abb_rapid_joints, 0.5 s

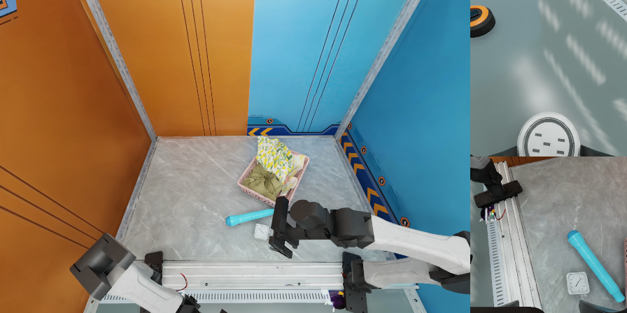R joints -1 73 72 -43 -1 0, 96 -65 225, 19 69 -70, 96 -29 -2, 74. L joints -42 86 33 6 -1 -1, -163 97 15, -32 -60 -74, -88 48 -1, 74. Camera -107 62 879, 64 1 -77, 0 -100 -1
T_ROB_R: MoveAbsJ [-1.1,73.1,71.6,-43.1,-1.0,0.4], vmax, fine, tool0;
T_ROB_R: g_MoveTo 74.0;
T_ROB_L: MoveAbsJ [-41.9,86.1,32.8,5.7,-1.5,-1.0], vmax, fine, tool0;
T_ROB_L: g_MoveTo 73.7;

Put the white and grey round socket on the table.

T_ROB_L: MoveAbsJ [-41.2,87.6,34.9,6.3,-0.4,-0.3], vmax, fine, tool0;
